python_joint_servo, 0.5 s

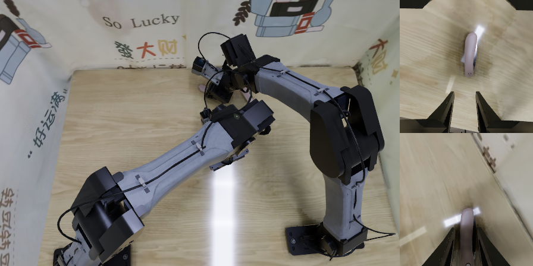R joints 23 132 96 -28 -20 -33, 465 -48 15, 24 48 -84, 88 -48 -3, 38. L joints -57 128 109 -71 0 -77, 234 -52 65, 0 0 -100, 34 -94 -1, 40. Camera 108 17 705, 30 -3 -95, -9 -100 0
right.servo_j([0.399, 2.296, 1.672, -0.492, -0.357, -0.578])
right.gripper.move(0.038)
left.servo_j([-0.996, 2.229, 1.899, -1.247, 0.002, -1.347])
left.gripper.move(0.040)

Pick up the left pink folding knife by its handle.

right.servo_j([0.313, 2.138, 1.658, -0.665, -0.386, -0.656])
right.gripper.move(0.039)
left.servo_j([-0.996, 2.298, 1.901, -1.201, 0.012, -1.329])
left.gripper.move(0.039)
